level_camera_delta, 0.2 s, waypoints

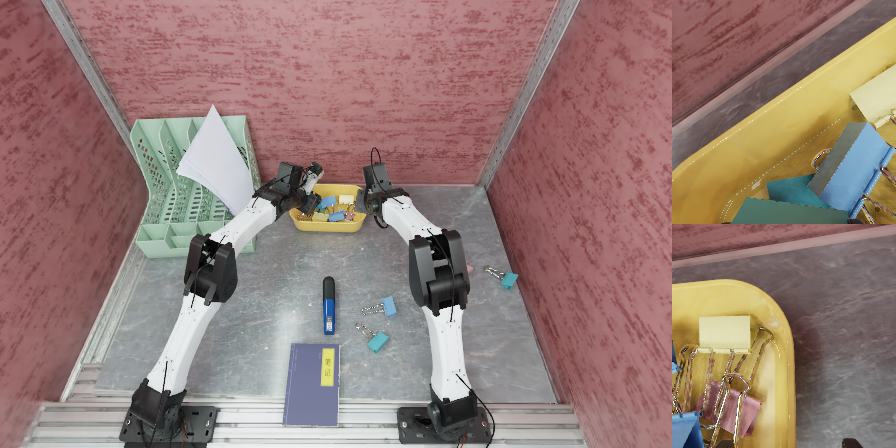R 99 790 694, -10 76 64, 98 17 -5, 49. L -74 814 743, 38 66 65, 80 11 -59, 50. Camera 886, 0 79 61, 100 0 0

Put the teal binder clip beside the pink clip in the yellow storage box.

R500500500500500499499 L507483508504500499510
